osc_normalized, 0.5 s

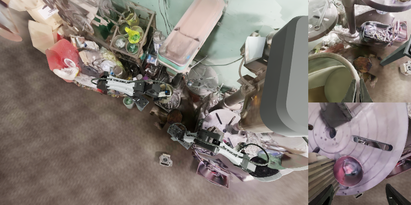R 137 -525 570, 36 10 -93, -21 -96 -18, 80. L 130 40 572, 42 -65 -64, -83 -55 2, 7. Camera -171 -114 1680, 19 17 -97, 67 -74 0

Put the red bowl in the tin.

[0.058, -0.022, -0.141, -0.001, -0.001, 0.001, 0.45, 0.000, 0.000, 0.000, 0.000, 0.000, 0.000, 1.00]
